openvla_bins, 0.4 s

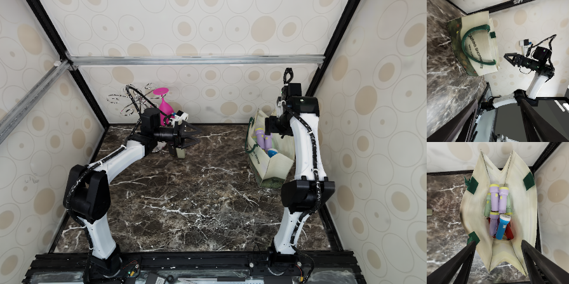R 256 -41 801, 2 25 97, 100 5 -3, 75. L -65 -23 788, 99 5 13, 13 -51 -85, 70. Camera 878, 1 -64 -77

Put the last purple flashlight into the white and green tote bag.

done
